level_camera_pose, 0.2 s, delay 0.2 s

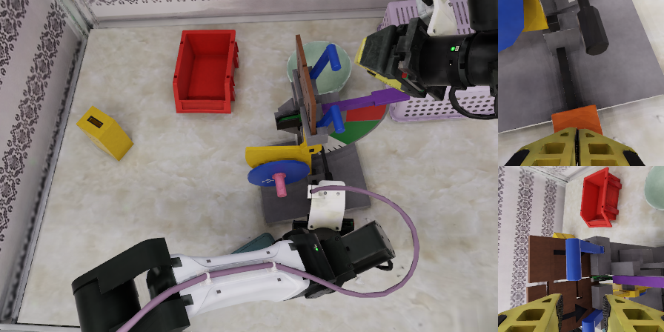R 94 516 370, -72 54 43, 61 79 5, 27. L 31 798 246, 5 74 67, 100 1 -9, 0. Camera 853, -12 91 41, 99 13 0
R523629343428554543561579505027 L508700312505574567600501491000

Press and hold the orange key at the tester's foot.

R523628344427552545561579508028 L508700311506574567600501491000
